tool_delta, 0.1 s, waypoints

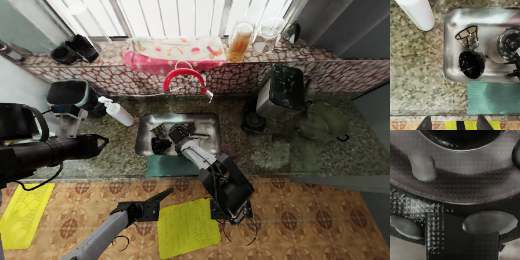R -55 697 160, -7 98 18, 92 -1 40, 28. L -328 368 108, 0 89 46, 100 -1 3, 45. Camera 675, 1 92 38, 100 -1 0

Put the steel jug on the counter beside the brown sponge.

R514503437500500501472 L500500500500500500499
